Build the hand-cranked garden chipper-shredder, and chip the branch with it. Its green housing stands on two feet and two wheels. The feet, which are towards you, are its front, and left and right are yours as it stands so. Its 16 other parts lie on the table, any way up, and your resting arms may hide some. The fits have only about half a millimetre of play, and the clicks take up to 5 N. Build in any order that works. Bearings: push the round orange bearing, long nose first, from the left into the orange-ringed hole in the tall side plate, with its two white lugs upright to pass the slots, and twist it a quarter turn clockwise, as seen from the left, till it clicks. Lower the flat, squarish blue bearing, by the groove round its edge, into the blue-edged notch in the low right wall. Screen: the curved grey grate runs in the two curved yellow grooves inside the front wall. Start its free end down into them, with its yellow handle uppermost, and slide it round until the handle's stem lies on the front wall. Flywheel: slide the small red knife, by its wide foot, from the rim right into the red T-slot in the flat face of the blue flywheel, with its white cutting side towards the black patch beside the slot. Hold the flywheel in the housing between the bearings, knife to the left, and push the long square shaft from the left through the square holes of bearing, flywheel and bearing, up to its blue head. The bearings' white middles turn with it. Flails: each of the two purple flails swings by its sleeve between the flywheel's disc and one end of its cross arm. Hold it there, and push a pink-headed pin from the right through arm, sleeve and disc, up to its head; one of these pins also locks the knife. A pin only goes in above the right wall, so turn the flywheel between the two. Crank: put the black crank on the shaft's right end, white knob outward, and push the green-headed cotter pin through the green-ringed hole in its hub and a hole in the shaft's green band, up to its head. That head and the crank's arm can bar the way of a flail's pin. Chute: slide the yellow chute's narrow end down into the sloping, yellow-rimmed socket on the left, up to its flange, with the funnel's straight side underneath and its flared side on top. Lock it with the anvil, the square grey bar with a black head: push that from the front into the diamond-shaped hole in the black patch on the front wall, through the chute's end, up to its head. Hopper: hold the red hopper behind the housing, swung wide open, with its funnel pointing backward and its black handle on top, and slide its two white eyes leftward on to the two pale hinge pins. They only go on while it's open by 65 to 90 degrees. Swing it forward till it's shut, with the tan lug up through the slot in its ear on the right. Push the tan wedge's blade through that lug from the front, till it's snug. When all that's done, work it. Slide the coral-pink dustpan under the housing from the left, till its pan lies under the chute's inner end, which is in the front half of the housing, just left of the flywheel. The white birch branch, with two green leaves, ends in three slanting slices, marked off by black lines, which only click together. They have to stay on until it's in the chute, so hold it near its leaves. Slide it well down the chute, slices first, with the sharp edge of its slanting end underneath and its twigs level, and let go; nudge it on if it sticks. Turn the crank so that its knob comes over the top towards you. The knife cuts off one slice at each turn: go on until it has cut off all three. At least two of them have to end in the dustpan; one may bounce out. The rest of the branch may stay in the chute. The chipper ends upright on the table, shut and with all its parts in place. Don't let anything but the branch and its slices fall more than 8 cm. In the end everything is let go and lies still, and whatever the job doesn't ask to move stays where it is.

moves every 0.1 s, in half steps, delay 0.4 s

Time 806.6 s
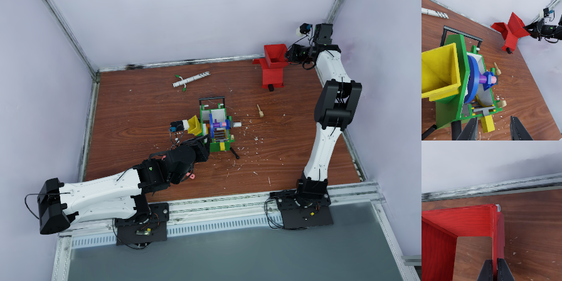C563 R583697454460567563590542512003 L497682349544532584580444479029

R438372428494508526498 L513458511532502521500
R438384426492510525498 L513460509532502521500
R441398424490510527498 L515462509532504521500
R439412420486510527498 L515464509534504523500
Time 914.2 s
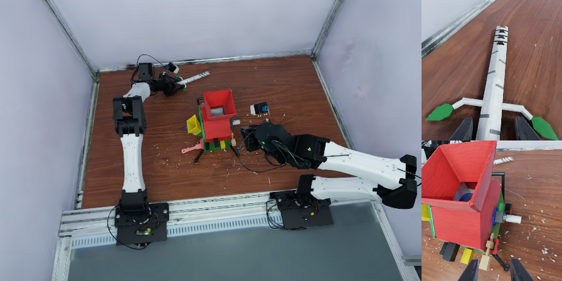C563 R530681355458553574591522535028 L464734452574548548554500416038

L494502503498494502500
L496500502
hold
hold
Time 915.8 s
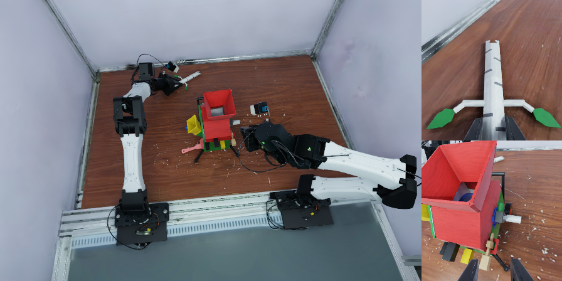C563 R530681355458553574591522535028 L463734453572548550557501418019

R499482508507494495500 L498476498
R497464514513488491500 L498452498
R496434526521480486500 L501412488496504496490
R491410529528470482500 L504374482495506489490
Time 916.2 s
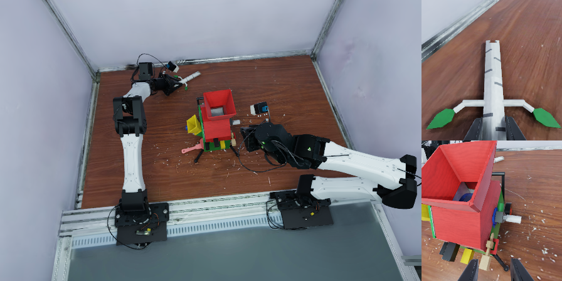C563 R530681355458553574591522535028 L463734453572549550557500418019

R491398533534464479500 L519342468497510484490
R488428519526468482500 L522354478507510485490
R486430517526466480500 L535342465508514481490
R488426519528462478500 L545348450506516478490
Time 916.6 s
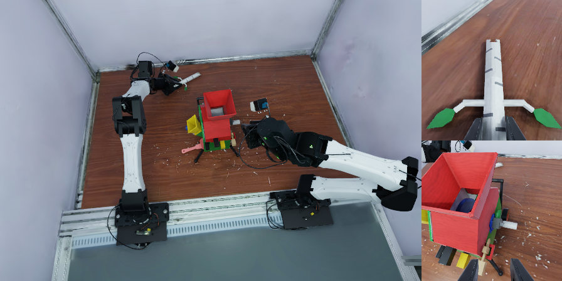C563 R531675358458550576590514541028 L463732450571554545557493418019

R493406528534460477500 L555348429500516476490
R491430515526466482500 L549378444502516478490
R487438511526462480500 L554376437504516476490
R489440513528460476500 L557380429502516476490
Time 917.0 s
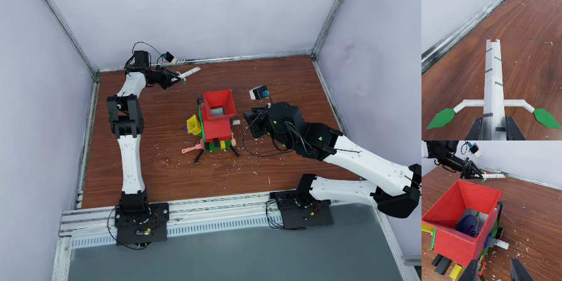C563 R532663363453544576585500553028 L464715446573553543556489418019

R494438520530462477500 L555388421498514476490
R493442515530462479500 L557382425502514476490
R489454509526462480500 L556384431506514476490
R488466501519470486500 L541412451506512478490
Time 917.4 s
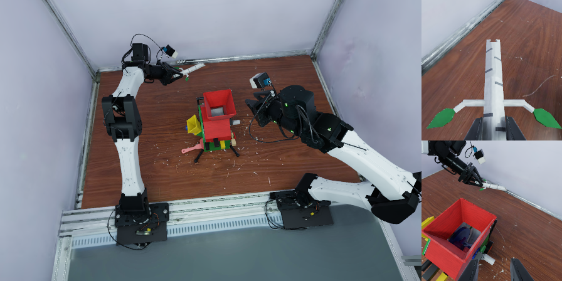C563 R533653368447539575577485562028 L470702435578551537552482416019

R490466501519470488500 L541422449504512480490
R492468503521470486500 L541424445502512478490
R495466510523470486500 L548418432502512478490
R492472503519474490500 L543418446506512480490
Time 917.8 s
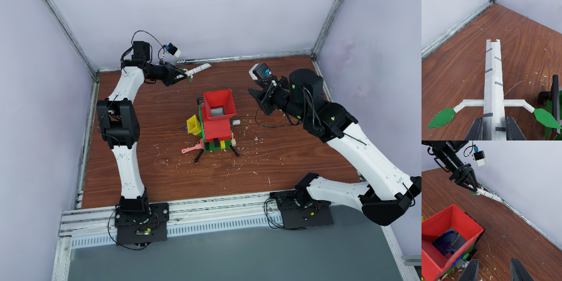C563 R534647373442536573567470568028 L477690425581548533548477415019

R488474501519472490500 L543410446508512479490
R489474505521470488500 L543412442508512479490
R493470511525470486500 L547418430504512476490
R491474505521474490500 L541426447506512478490
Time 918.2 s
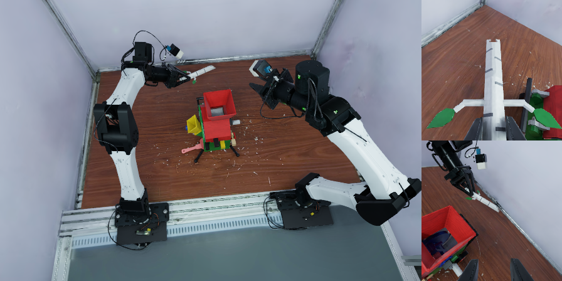C563 R534644376438535570558460571028 L481685416584547529545471416019

R488478503523472490500 L543418450508514479490
R488478505525470488500 L543418448508514477490
R491476511527468488500 L546420436506514476490
R486482519532464485500 L546416432504514476490
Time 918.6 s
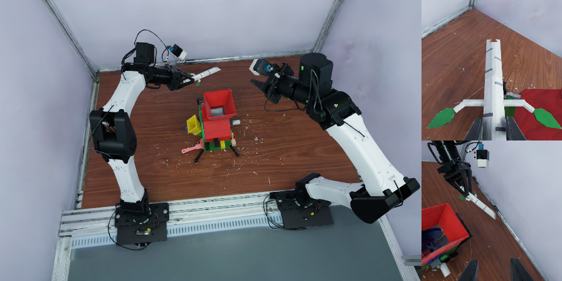C563 R535643379434535567548451573028 L486678407586544525542466416019

R484488521536460483500 L544412438508514477490
R478498520540456480500 L532426461510512479490
R474504522542454480500 L520446478510510481490
R468510521544452478500 L513460493510508483490
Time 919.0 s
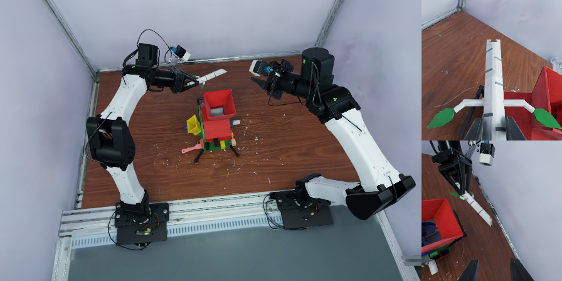C563 R535643381431534563538443573028 L490673400588542522539462416019

R466518521544452478500 L510466497511508485490
R458526520544454478500 L510462497513508487490
R454528520544454480500 L510462497515508487490
R446532519544454480500 L510464497513508487490
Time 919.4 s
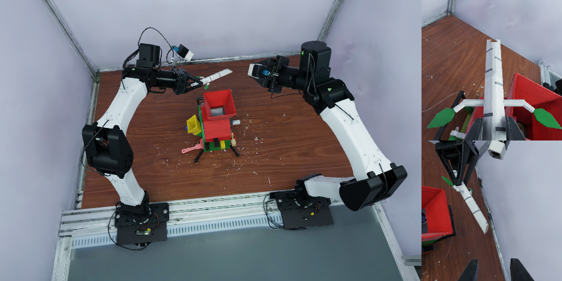C563 R534646387424534556519430568028 L494668394590539520536459416019

R442536519540456480500 L508470497513506491490
R453524510532464485500 L504478498511504493490
R453512504527468488500 L502488500506502497490
R458494502527472492500
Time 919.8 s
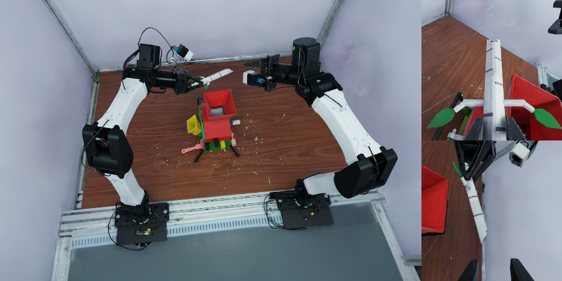C563 R529651392419534547498417556028 L494667394591536519534458416019

R456490500525474494500
R462496499520478496500 L500504502
R468498499514484497500 L500504502
R472496499510486501500 L500504502
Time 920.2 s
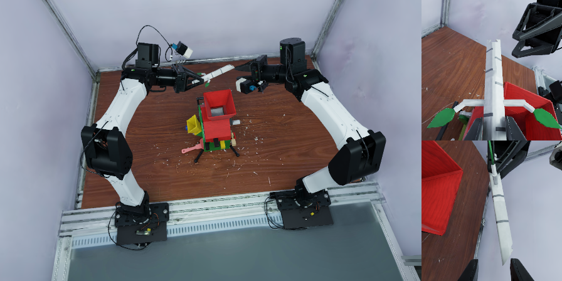C563 R522658397416538539481412543028 L495663394593531519530462413019

R472494499508490503500 L500504502
R474494502506492503500 L500504502
R474494502504492502500 L500504502
R476496504504494502500 L500504502
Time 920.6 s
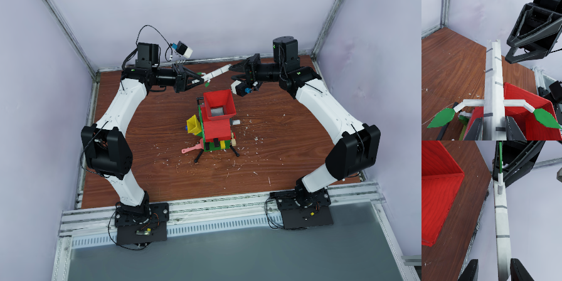C563 R518660397415538536475410536028 L495663394593531519530462413019

R482494502504494502500 L500504502
R486492499 L500504502
R490492499 L500504502
R490492497 L500504502
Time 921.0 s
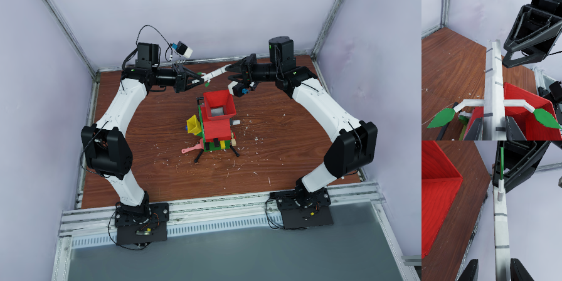C563 R516660398414537535475409534028 L495663394593531519530462413019

R490492497 L500504502
R492494497 L500504502
R494494497
R496496498
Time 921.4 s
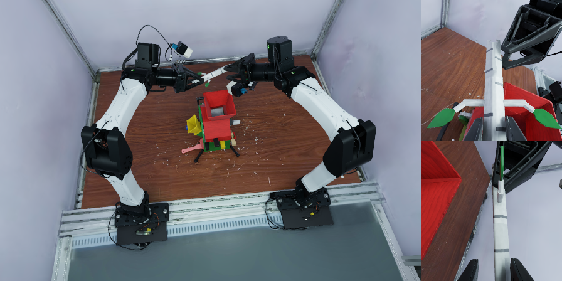C563 R515660398414537535475409533028 L495663394593531519530462413019

R496498496
R498500496
hold
hold
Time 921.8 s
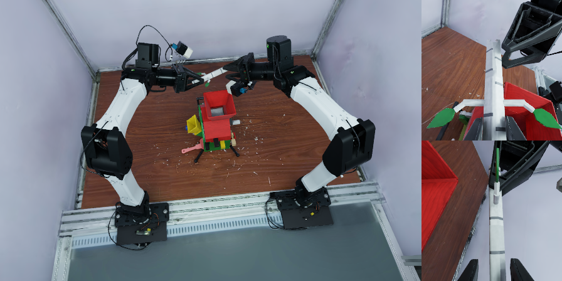C563 R514659399413536535475409532028 L495663394593532519531462413019

hold
hold
R488506503498502496500
R477508506
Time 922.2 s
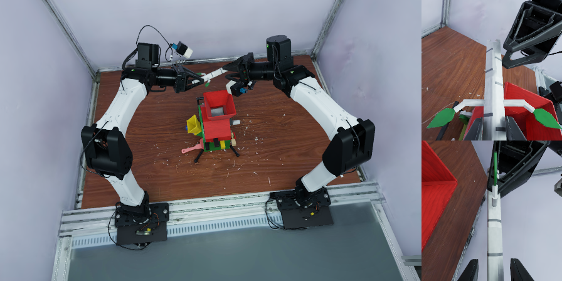C563 R514659398413536534475409532028 L495663394593532519531462413019

R473510508499504494500
R479514514499506494500
R486512517498508496500
R490510517498508496500
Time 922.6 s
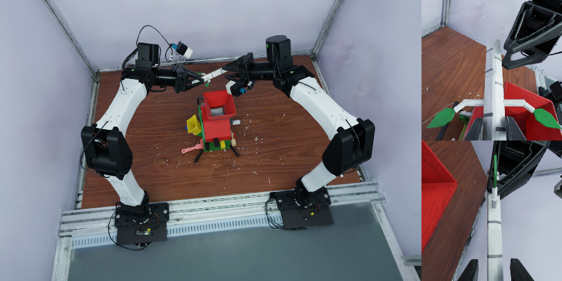C563 R512659398412536532474409531028 L495663394593532519531462413019

R495506516500508498500
R493504515500508498500
R493504515500508498500
R489506515498506500500
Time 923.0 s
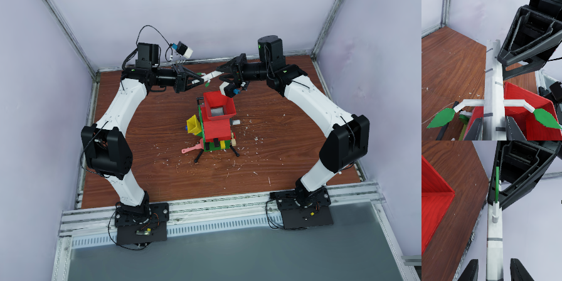C563 R508661398413538531472409531028 L495663394593532519531462413019

R493504515498506500500
R497502514498508500500
R501498510498508500500
R501496508500508500500
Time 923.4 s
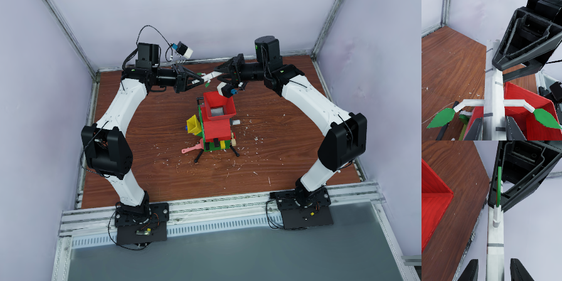C563 R506662399413538532472409531028 L495663394593532519531461413019

R503496508498506500500
R503496508498506500500
R503498506
R503504506
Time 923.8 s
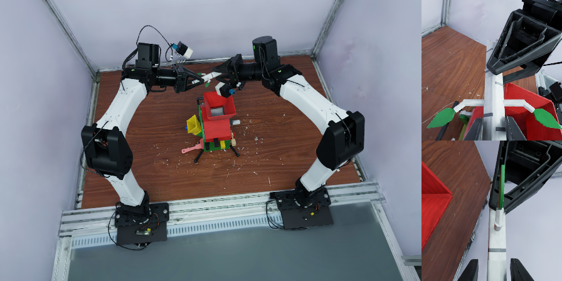C563 R506663400413538532471409531028 L495663394593532519531461413019

R502506504
R502506502
R502504500
hold
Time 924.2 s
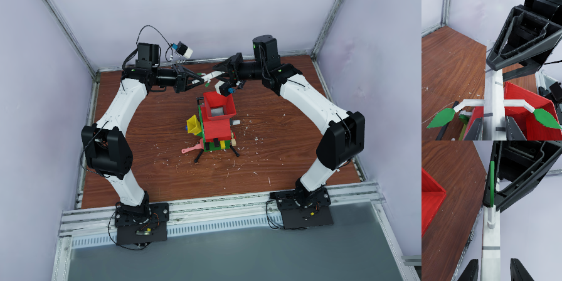C563 R506661400414538534472409531028 L495663394593532519531461413019

R502502498500500500472
R500502498500500500472
R500500500500500500486
R500500500500500500485
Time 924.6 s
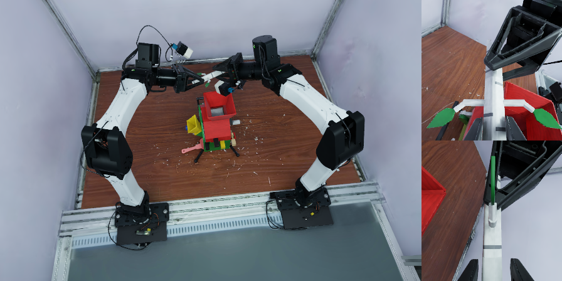C563 R506662401414538534472409532028 L495663394593532519531461413019

R500500500500500500485
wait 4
L500500500500500500514
L500500500500500500514
L500500500500500500513
hold
hold
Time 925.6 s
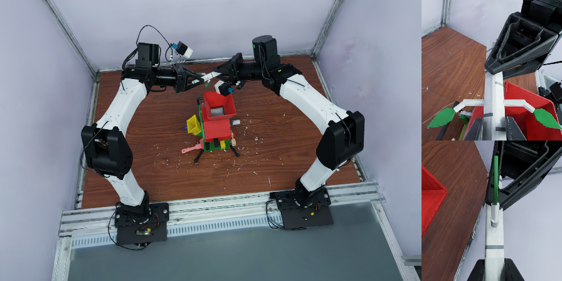C563 R506662401414539534472410533016 L495663394593532519531461413020

hold
L484496497
L472492495
L467490493
L465490493
L469492491
L475492488
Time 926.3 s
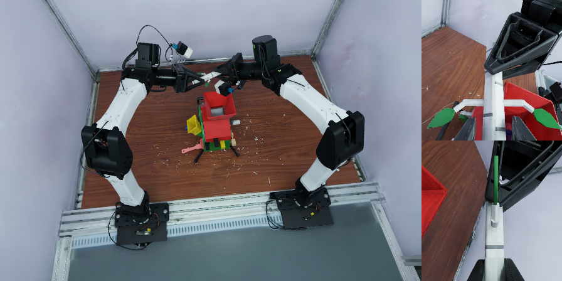C563 R506662401414539534472410533016 L495663394593532519531461413032

L477492488
L477492488
L475492488
L477492488
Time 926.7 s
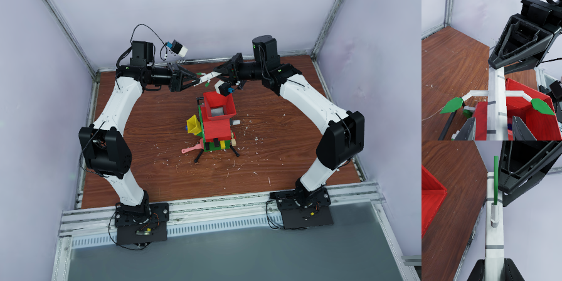C563 R506662401414539534472410533016 L490661394593533520532462413032

L483494490
L489494491
L493494491
L493496493
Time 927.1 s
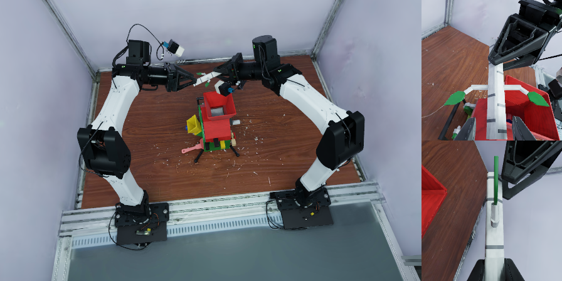C563 R506662401414539534472410533016 L488661393593533519532462413032

L493496493
L492496495
L496496496
L498498496
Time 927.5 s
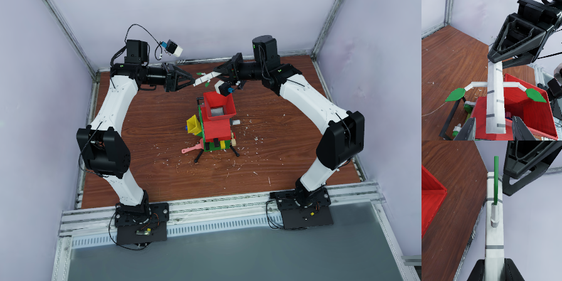C563 R506662401414539534472410533016 L487660393593533519531462413032

L500498496
hold
hold
R496494498501506508490
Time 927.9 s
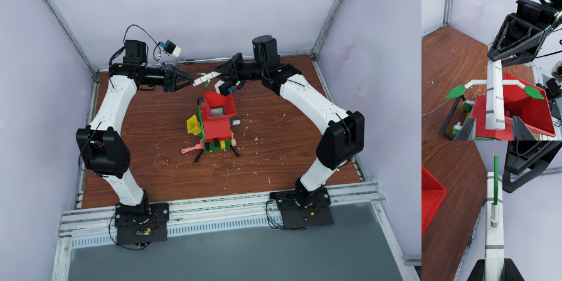C563 R506662401414539534472410533016 L486660392593532518531461413032

R490490497503510514490
R482478496506520527490
R477456492513526537490
R477428492518530544490
R478410496522532548490
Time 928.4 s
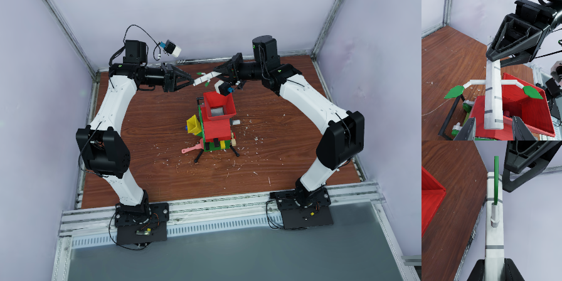C563 R505664401415538535474410535016 L486660392593532518530461413032

R482406500522530546490
R486414501520530544490
R488410503520528542490 L502506500
R492404501522528542490 L506508497
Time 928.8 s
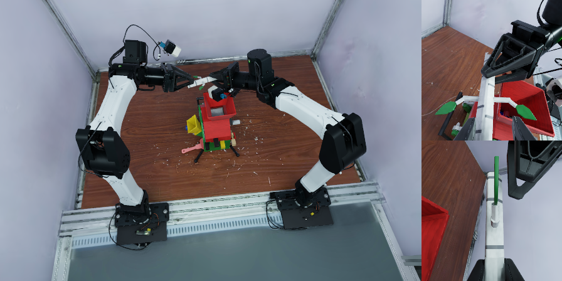C563 R501665399415528545489408537016 L486660392593532519530462413032

R488404499520526542490 L509512493492502501500
R484404495520524544490 L511516489488502501500
R486400495522524544490 L511516489488502501500
R490406497522526542490 L507508495494502501500
